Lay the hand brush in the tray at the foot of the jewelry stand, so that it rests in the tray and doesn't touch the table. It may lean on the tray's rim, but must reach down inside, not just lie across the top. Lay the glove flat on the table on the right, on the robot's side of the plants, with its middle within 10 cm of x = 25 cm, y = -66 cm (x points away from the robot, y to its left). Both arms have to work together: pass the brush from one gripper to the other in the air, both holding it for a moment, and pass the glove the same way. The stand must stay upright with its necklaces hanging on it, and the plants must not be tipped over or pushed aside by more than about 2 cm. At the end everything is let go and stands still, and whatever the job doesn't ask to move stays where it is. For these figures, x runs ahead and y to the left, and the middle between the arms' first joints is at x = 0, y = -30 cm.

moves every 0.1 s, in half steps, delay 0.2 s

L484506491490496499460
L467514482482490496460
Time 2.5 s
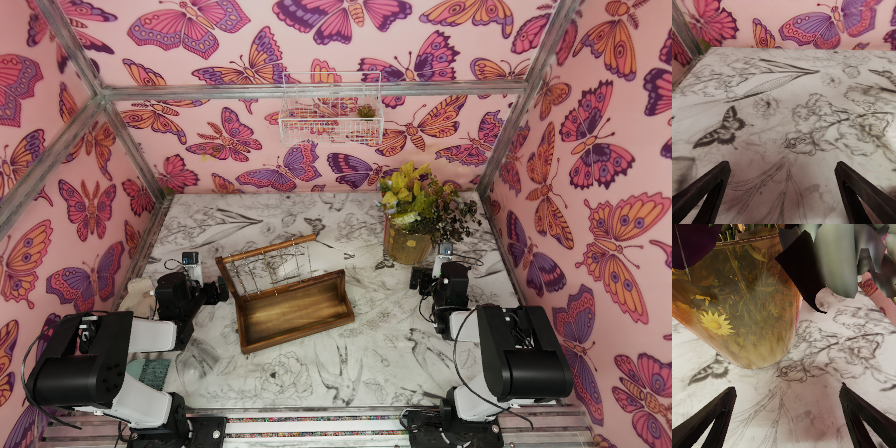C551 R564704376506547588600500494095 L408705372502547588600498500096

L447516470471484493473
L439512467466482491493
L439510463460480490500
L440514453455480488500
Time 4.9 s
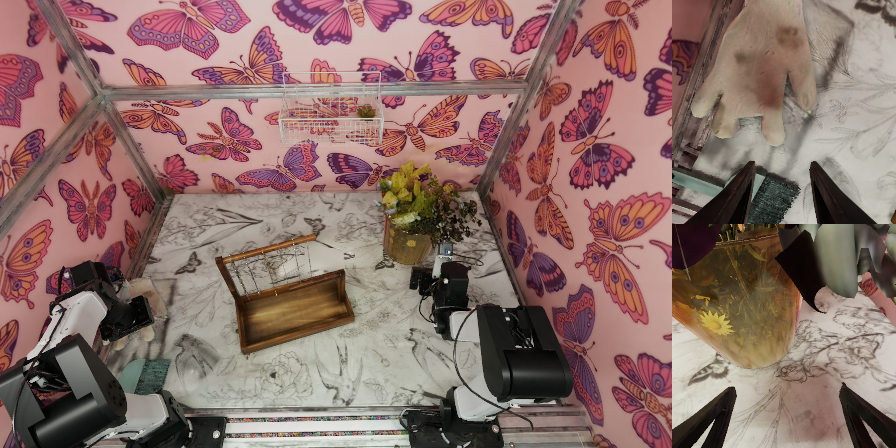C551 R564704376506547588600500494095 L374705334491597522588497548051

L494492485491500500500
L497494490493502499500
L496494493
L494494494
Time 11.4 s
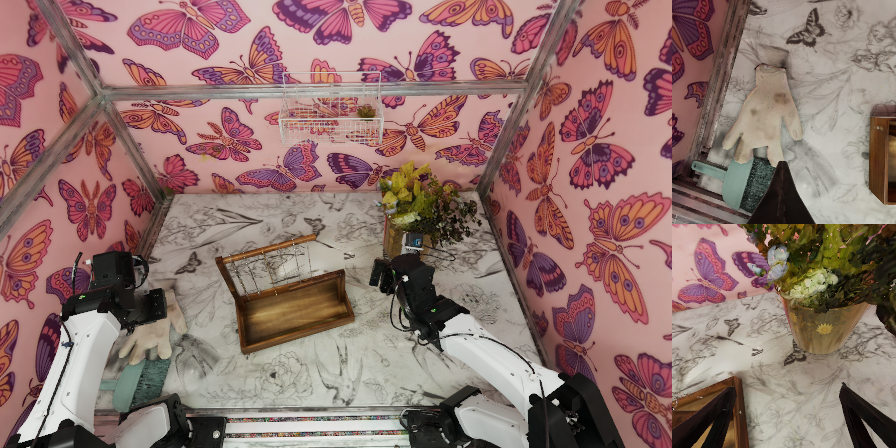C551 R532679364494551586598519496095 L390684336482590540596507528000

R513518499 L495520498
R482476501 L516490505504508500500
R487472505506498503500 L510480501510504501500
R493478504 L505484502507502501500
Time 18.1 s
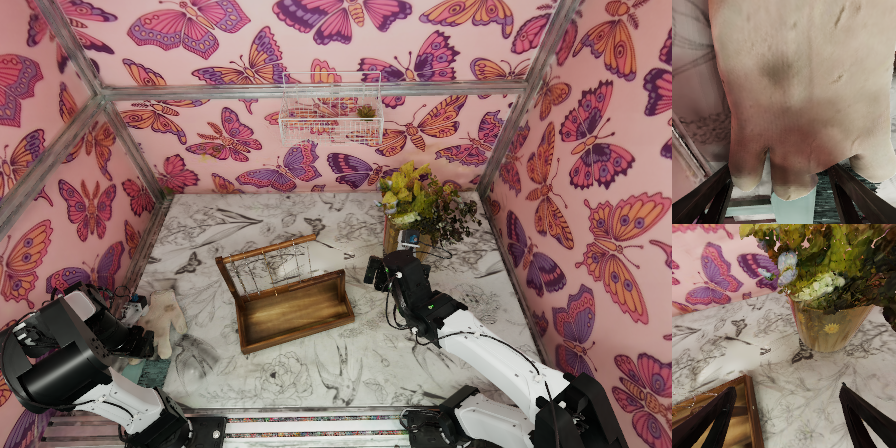C551 R530677363494552585598520495095 L368720322502600497600497492084

L492508507
L494504506504500503460
L494504506504500503460
L496504505501500502460
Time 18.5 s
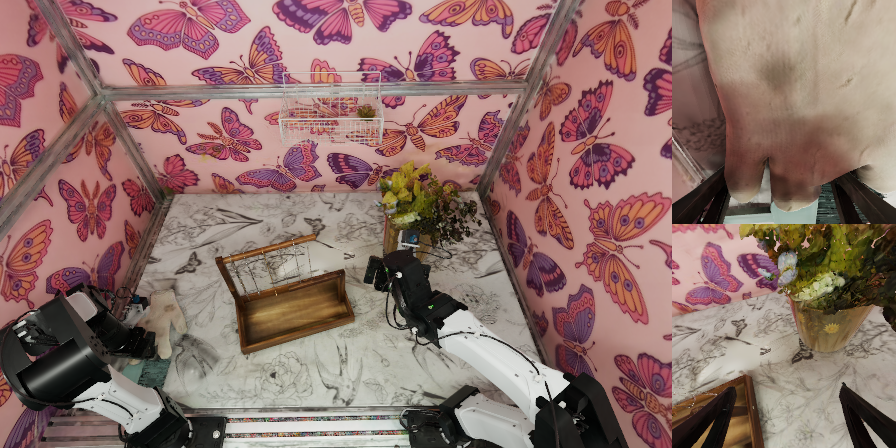C551 R530677363494552585598520495095 L368722322502600497600498492077

L496504505503500501460
L496504505503500501460
L496504505
L496504505
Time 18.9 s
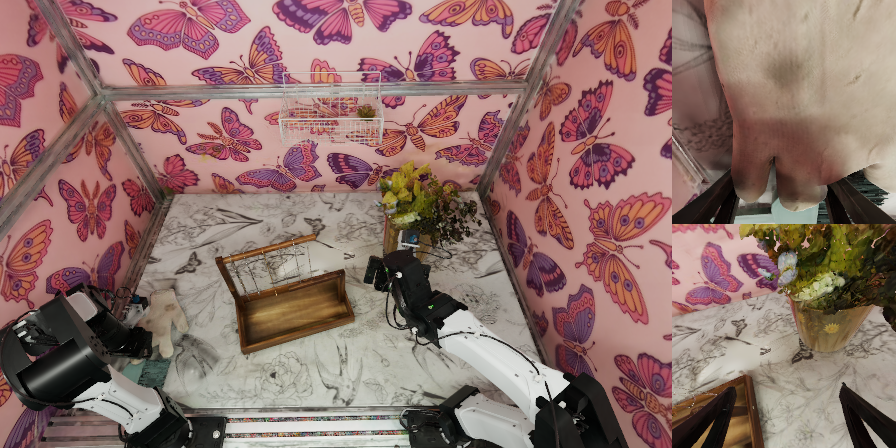C551 R530677363494552585598520495095 L368722322502600497600498492069

L496504505
L496504505
L496502505
L496504505
L496504505
L496502505
L496504505
L496504505
L496504505
L496504505
L496502505
R490486499496500502500 L497482504
R482474496496498505500 L498460501504500503490
R475460496495498507500 L512436493508504511490
R470446498496498509500 L524412489514506517490
R474454498495500507500 L529414486514508517490
R476460497494500506500 L542420486511508512490
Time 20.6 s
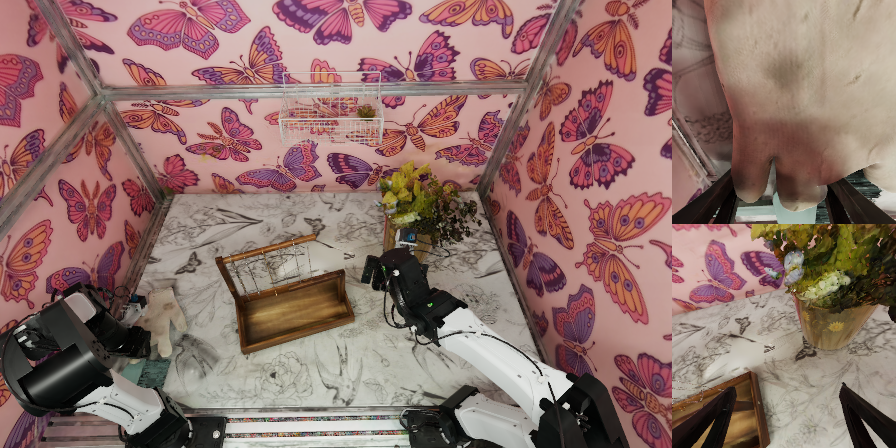C551 R528674362491554584598521496095 L368718322498600501600502492069

R477468495491500505500 L549428485508508510490
R475466496491500505500 L554422486508508510490
R482472496493502504500 L542438489506504506490
R482470496493502504500 L537436489506500506490
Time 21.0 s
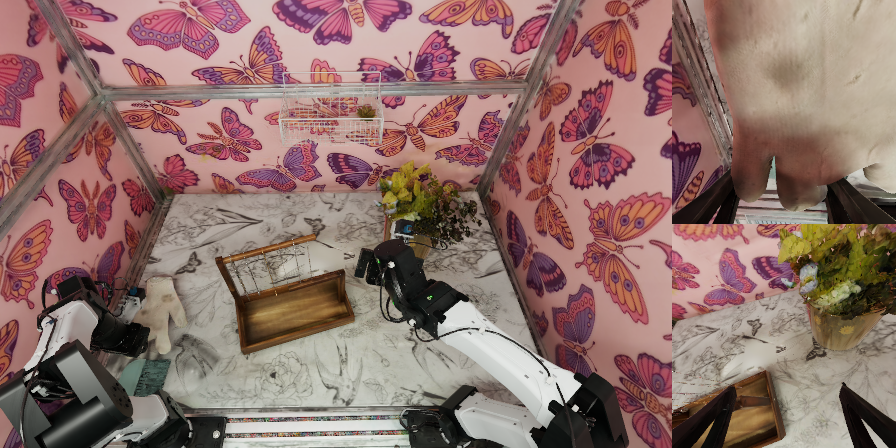C551 R523667361488555583597525498095 L373705322489599510598512487069

R479468495491502505500 L536428494508500507490
R475458496491502505500 L538406502513502511490
R481466499493502504500 L527418503515500510490
R484470495493502504500 L527418499515500510490
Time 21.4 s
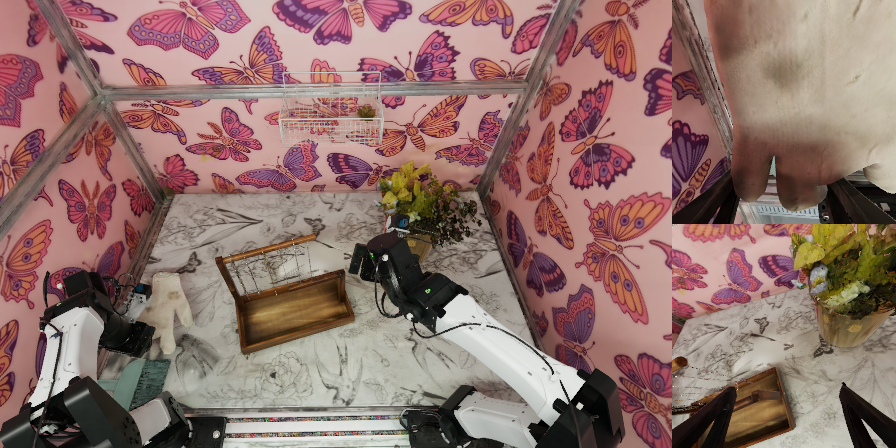C551 R519662360485557581596528498095 L379696321486598514597516483069

R484472495492502502500 L527420492515500510490
R476462493491500505500 L534404495518504513490
R480468497493500504500 L525418495517502511490
R477462495491500505500 L527410495522504515490
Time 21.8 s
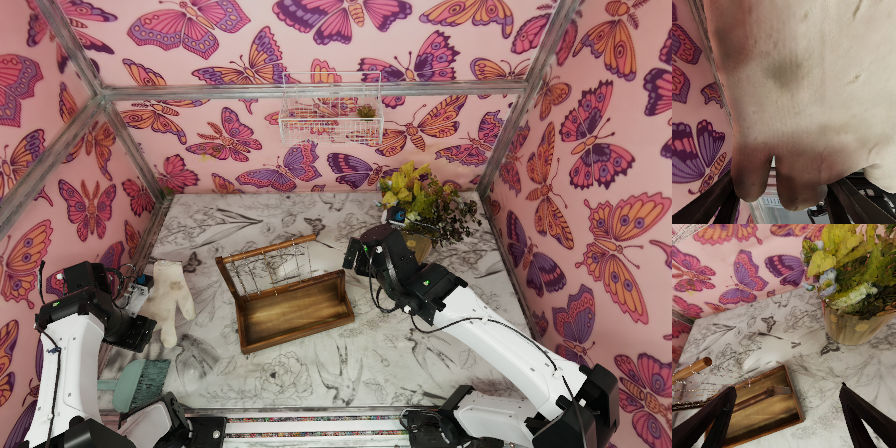C551 R516657359483558579595531498095 L383685322481596522595523480069

R469456490489500506500 L529400491527508520490
R456442486489498508500 L537386496536516524490
R456438483490498510500 L536380499539518526490
R460442481487500509500 L543390504538518523490
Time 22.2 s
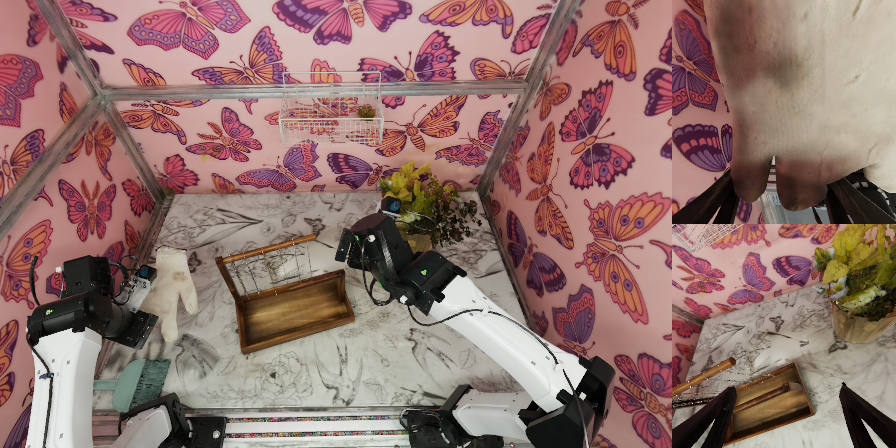C551 R511649358480560578594534498095 L388673322476591534591534476069

R462448480484500509500 L550396512537520521490
R466458480485500506500 L554410520532516517490
R471468480485500506500 L553420521530510513490
R475474479486500503500 L549426523530506509490
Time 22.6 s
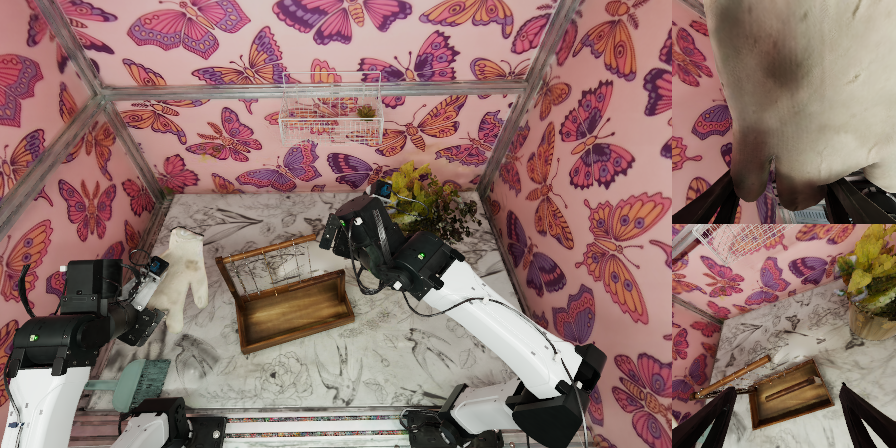C551 R503637356474560576591541498095 L398658325475579555581549467069

R483486486488500502500 L525444516523496504490
R482484487489498501500 L527450517523494504490
R480482488488498502500 L538452520524496503490
R470470487489498504500 L561448528527504503490
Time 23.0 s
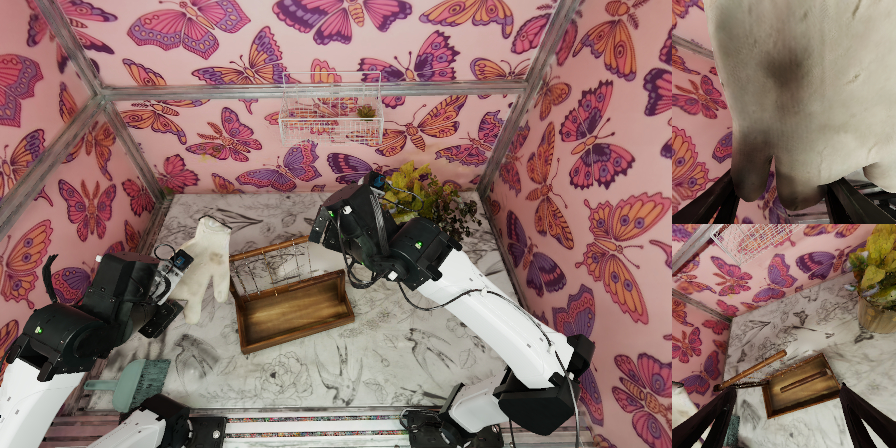C551 R499631354472562573590544497095 L409651329478573565573556461069

R476478490490498503500 L536454524525496500490
R477484487490498503500 L536456524528494501490
R477484487489498501500 L546456525532494501490
R470474487489498504500 L568454529537502500490
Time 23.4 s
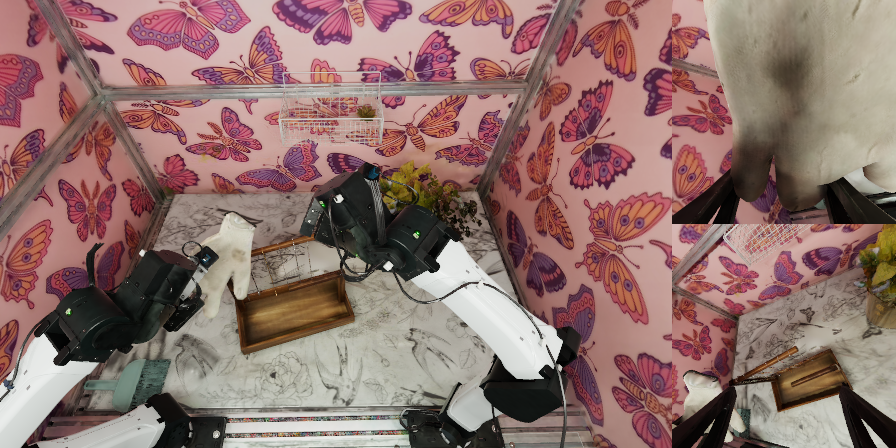C551 R495626352469563571588547497095 L419649332479569569567562458069

R476484490490498503500 L546456525534496495490
R480490488489500501500 L546458530534494495490
R482494487488498500500 L549462528535494497490
R476488490492498502500 L558464527535498497490
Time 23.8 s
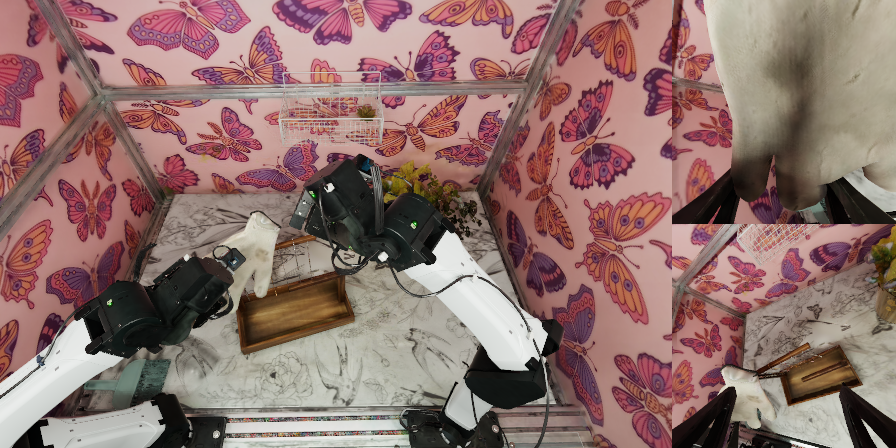C551 R491620351466563569586551496095 L429648335480563575561568459069

R479494491491498500500 L553468526532498496490
R483504493492500498500 L539468522529496495490
R485508497492500498500 L532468517527496495490
R487514498492500498500 L527470512522496495490
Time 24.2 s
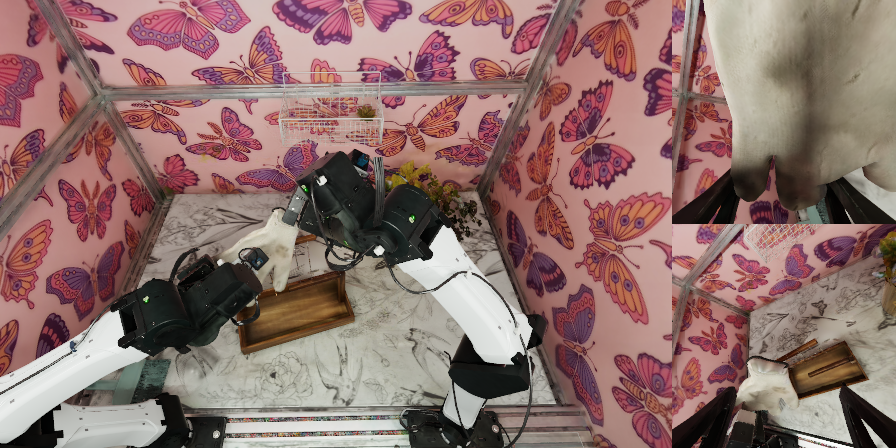C551 R488617350464564568585553496095 L439647339481554582557574464069

R489512501495498498500 L522472511519496494490
R487508501 L516472509518496495490
R487508501 L515470510517496493490
R486506503496498500500 L515470507517496493490
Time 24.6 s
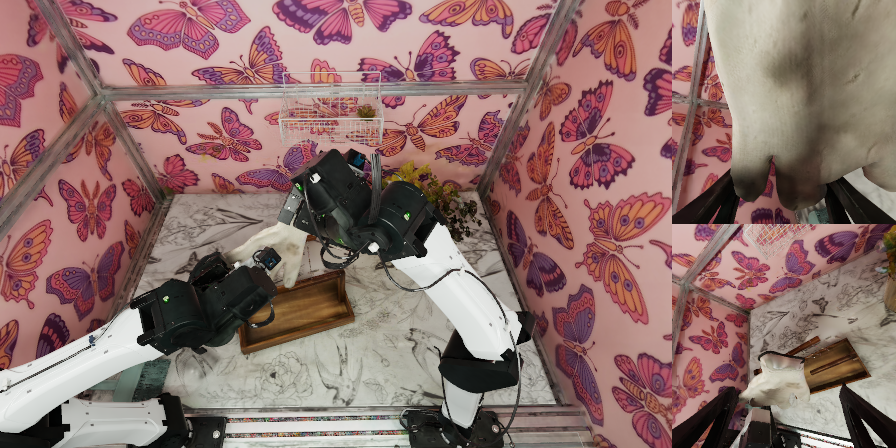C551 R487617349464565567585553495095 L444647341481550585555577467069

R484506504 L515470507517496493490
R486508503 L515468506517496493490
R489510501 L508466507516496491490
R494512501 L503466505515496490490
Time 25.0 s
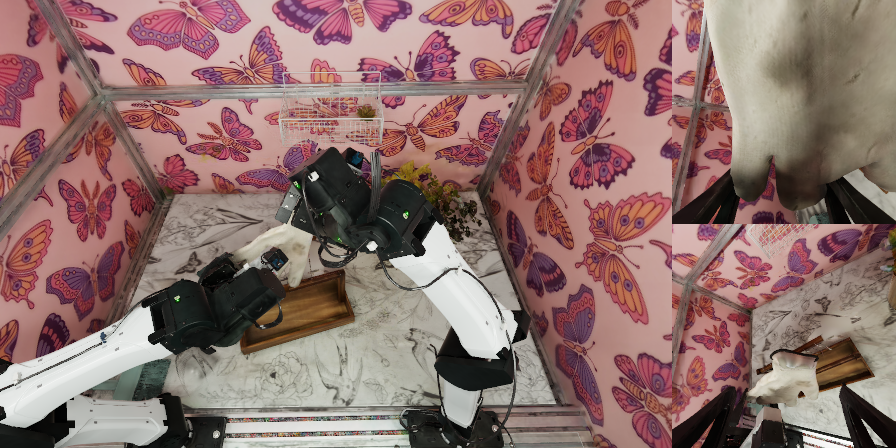C551 R485616350462565566584554495095 L446647341480548586553579468069

R492510502 L500466504515496490490
R492510502 L499466503513496491490
R492510502 L496468502511496492490
R494510501 L496468502511496492490
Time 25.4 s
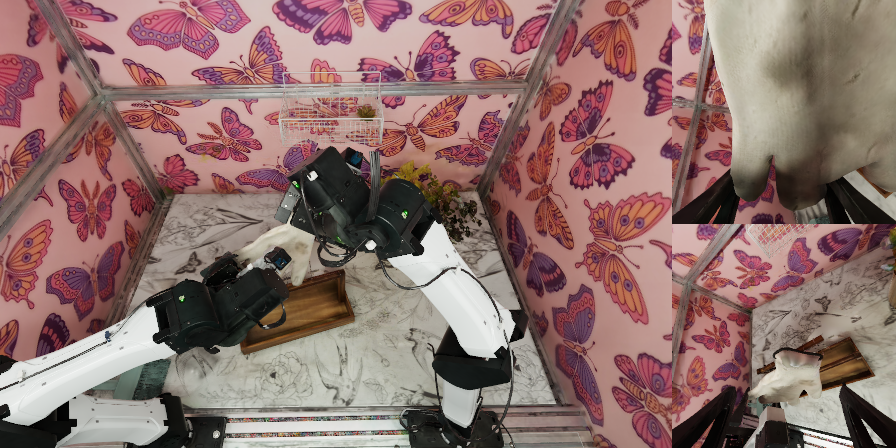C551 R485616349462565566584554495095 L448647342481547586554579469069

R496506500 L498470501511496492490
L497474499510498492490
L497482499506498494490
L497490499504498495490
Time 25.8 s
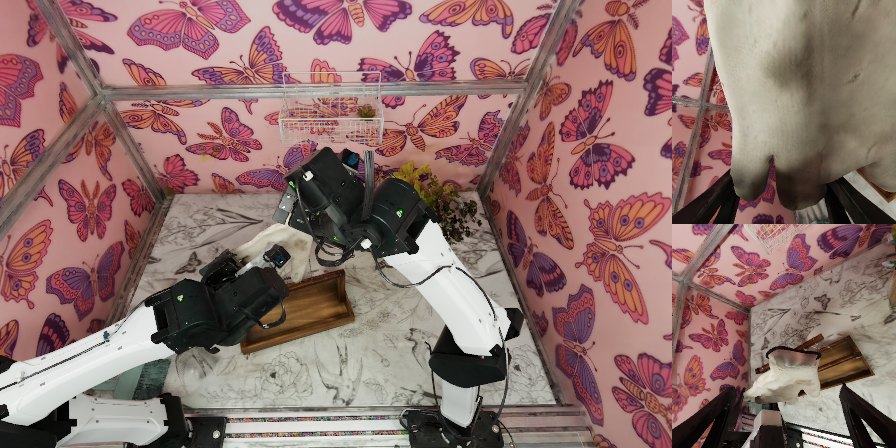C551 R484618350463566565585553494095 L448645342480544588555579472069

L500496500
hold
hold
hold
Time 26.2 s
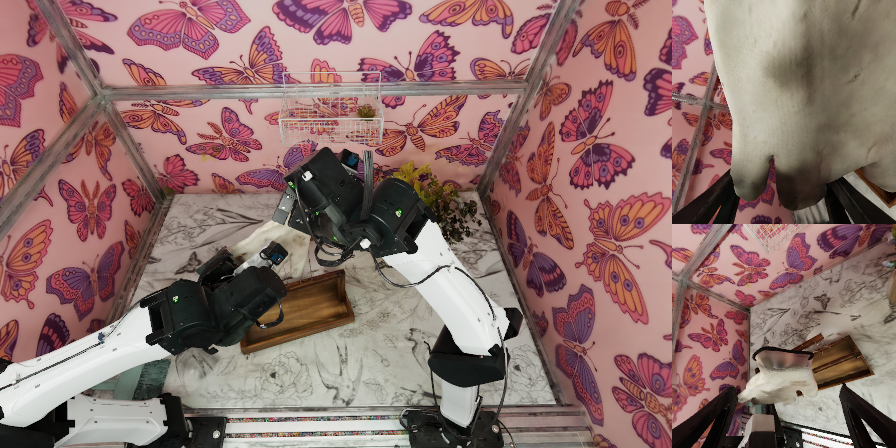C551 R484618350463566565585553494095 L447643342480542589557579475069

hold
R492512514
R486522524
R480528534
R482518530
R487506530506500506500
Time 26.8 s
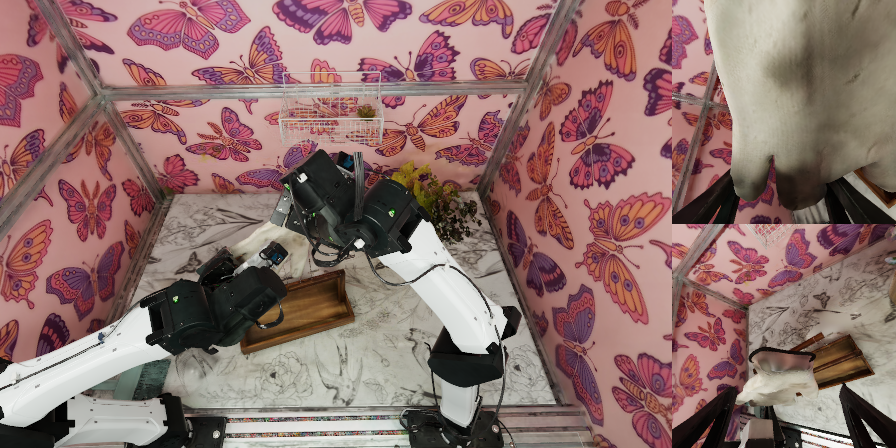C551 R483621350464568564586551494095 L447643342480542589557578475069

R488504527506500503500
R490502524506500503500
R493498524507500505500
R494504526505500502500
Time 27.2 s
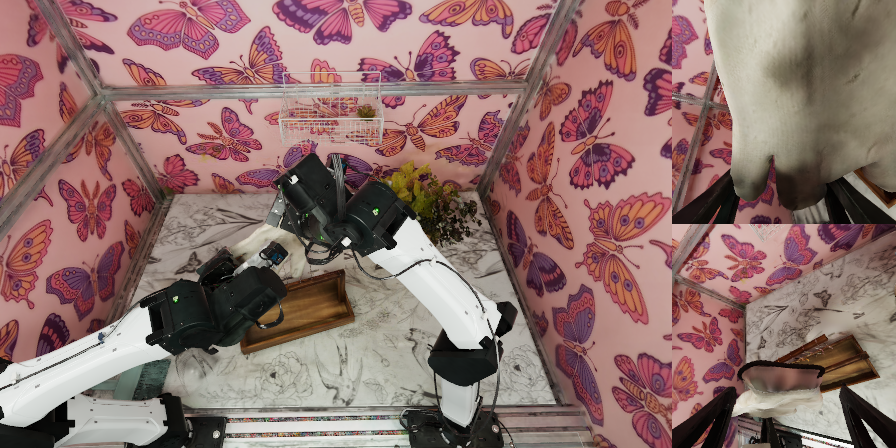C551 R480624353464568563585552493095 L447643342480542589557578475069

R495504523
R496498523506500503500
R494500519
R497502515
